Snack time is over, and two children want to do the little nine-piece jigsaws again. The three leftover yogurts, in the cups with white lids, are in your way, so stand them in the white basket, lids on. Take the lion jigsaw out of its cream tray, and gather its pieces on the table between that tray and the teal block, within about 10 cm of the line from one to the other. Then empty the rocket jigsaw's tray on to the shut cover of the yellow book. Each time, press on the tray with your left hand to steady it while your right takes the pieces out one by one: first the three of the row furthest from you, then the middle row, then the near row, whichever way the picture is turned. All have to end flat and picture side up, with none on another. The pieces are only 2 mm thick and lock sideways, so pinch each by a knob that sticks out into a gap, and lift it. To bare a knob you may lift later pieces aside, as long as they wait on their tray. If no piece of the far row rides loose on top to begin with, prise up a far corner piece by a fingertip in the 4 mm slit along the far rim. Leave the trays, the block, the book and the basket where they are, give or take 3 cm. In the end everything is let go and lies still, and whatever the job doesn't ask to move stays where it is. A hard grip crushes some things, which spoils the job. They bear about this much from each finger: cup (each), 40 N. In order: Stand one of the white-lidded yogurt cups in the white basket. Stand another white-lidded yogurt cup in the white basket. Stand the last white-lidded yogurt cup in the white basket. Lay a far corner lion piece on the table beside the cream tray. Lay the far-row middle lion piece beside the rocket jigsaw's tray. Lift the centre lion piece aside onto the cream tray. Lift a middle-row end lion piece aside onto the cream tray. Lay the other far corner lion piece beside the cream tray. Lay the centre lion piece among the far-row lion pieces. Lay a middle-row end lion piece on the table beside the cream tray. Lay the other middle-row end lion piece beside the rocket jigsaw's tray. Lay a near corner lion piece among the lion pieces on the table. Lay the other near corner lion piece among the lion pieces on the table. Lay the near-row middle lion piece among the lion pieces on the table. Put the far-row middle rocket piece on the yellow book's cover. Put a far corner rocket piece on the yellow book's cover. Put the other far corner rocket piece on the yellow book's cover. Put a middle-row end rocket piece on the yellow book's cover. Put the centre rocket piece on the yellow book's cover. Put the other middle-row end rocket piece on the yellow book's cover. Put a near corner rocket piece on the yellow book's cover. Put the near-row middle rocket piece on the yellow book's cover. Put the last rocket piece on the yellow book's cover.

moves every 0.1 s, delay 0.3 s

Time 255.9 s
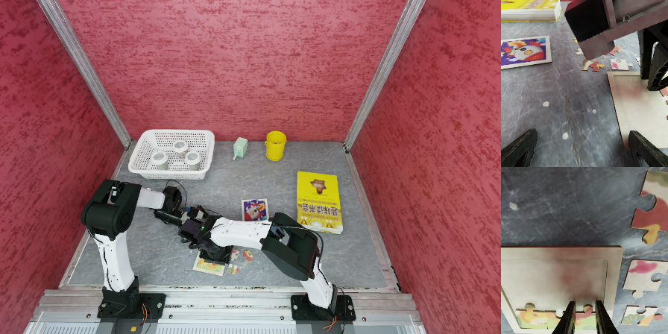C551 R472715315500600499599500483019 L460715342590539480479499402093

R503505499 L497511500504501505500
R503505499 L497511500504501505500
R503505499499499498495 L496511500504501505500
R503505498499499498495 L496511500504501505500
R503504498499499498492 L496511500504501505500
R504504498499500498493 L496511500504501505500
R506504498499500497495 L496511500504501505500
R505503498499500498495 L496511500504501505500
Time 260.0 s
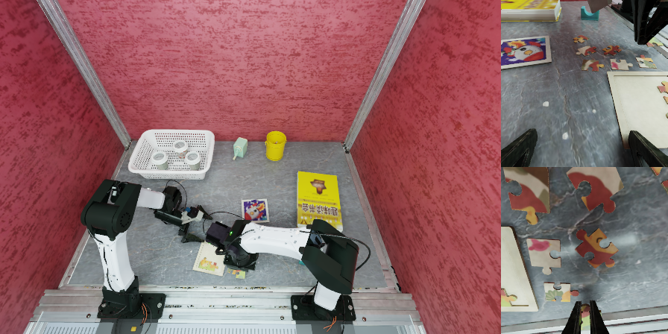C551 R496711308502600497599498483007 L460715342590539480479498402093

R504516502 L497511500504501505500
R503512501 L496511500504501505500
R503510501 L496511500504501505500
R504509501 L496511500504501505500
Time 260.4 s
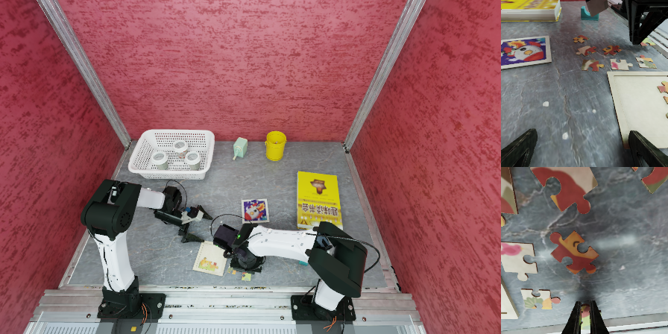C551 R498713307501600498599499484007 L460715342590539480479498402093

R505509500 L497511500504501505500
R506509500500501498514 L496511500504501505500
R505508500500501498511 L496511500504501505500
R504506500500501498507 L496511500504501505500
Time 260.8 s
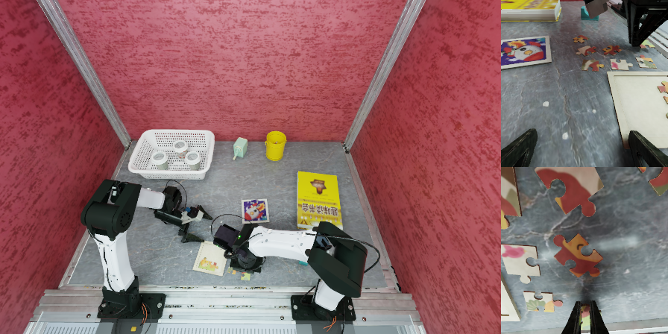C551 R498713308499600499599500484007 L460715342590539480479498402093

R501504501 L496511500504501505500
R501503501 L496511500504501505500
R501502501 L497511500504501505500
R501498501 L497511500504501505500
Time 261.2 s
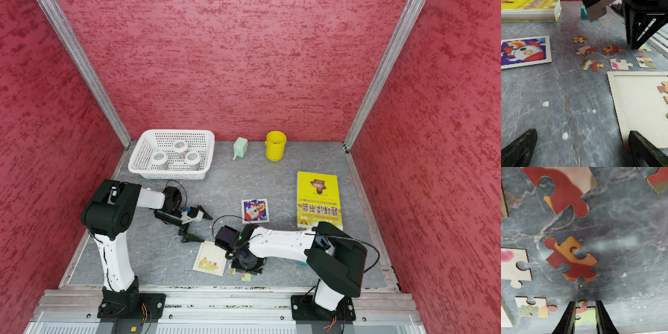C551 R499715307500600498599499483019 L460715342590539480479498402093

R501494501 L496511500504501505500
R501488501 L496511500504501505500
R501482501 L496511500504501505500
R500483501 L497511500504501505500
R498484502 L496511500504501505500
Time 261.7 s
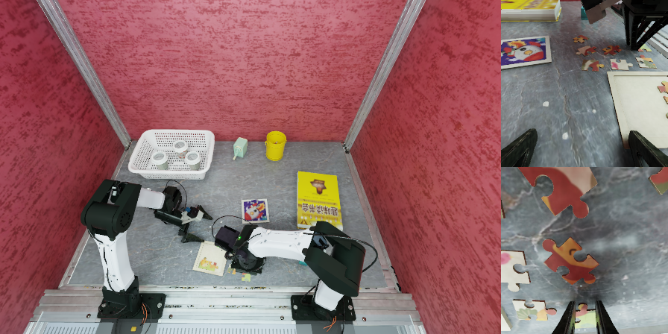C551 R499715307501600498599498483019 L460715342590539480479498402093

R499487502 L496511500504501505500
R498488502 L496511500504501505500
R497488502 L496511500504501505500
R497488503 L496511500504501505500
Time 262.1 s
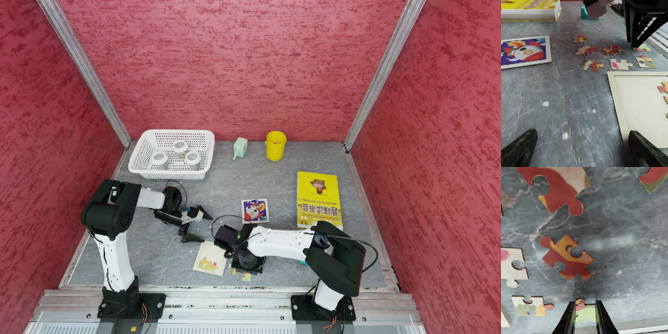C551 R500714307503600497599496483019 L460715342590539480479498402093

R497490502 L496511500504501505500
R499494501 L497511500504501505500
L497511500504501505500
L496511500504501505500
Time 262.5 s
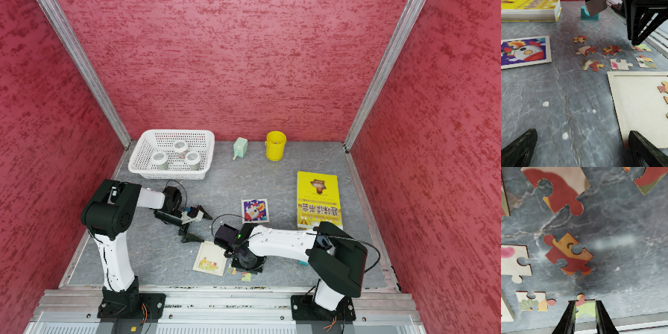C551 R499712308501600498599498483019 L460715342590539480479498402093

L496511500504501505500
L496511500504501505500
L497511500504501505500
R485498504 L496511500504501505500
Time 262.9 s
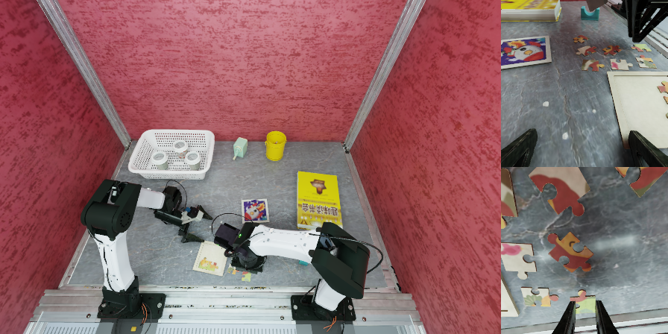C551 R499711308502600498598498483019 L460715342590539480479498402093

R470496509 L496511500504501505500
R459496512500499501500 L496511500504501505500
R458503511 L497511500504501505500
R462507507499498498500 L496511500504501505500
R462508506499498498500 L496511500504501505500
R473508503 L496511500504501505500
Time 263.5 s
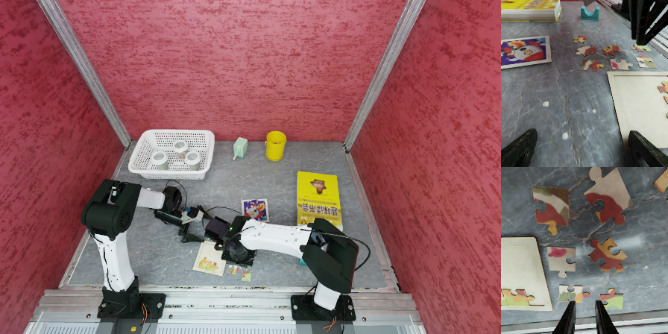C551 R487708313497600500598503482019 L460715342590539480479498402093

R472508503 L497511500504501505500
R473509503498499497500 L496511500504501505500
R470510504498499498500 L496511500504501505500
R475511502498498498500 L496511500504501505500
